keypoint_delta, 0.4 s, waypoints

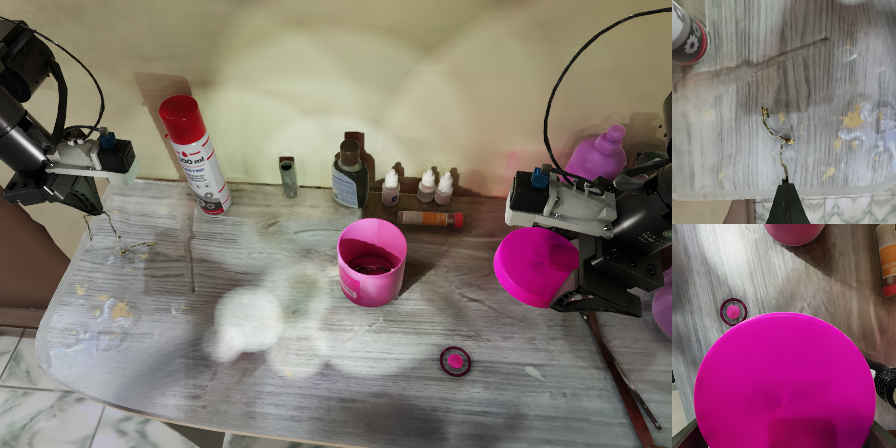R 226 450 253, -35 93 7, 27 3 96, 88. L -334 481 372, 27 96 -7, -7 -5 -100, 2. Camera 595, -3 82 57, 100 4 0

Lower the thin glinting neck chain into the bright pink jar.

R500500500511501538489499461 L474407488583461533578459524
